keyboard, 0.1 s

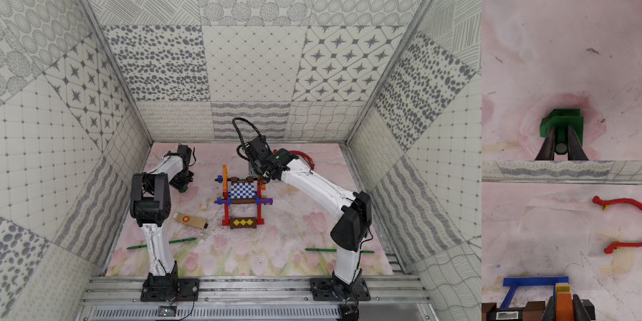R 81 663 514, -2 77 64, 100 -1 4, 18. L -282 848 539, -23 97 13, 49 -1 87, 13. Camera 881, 0 77 64, 100 0 0

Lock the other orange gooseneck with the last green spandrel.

R> x18 L> r8 x13
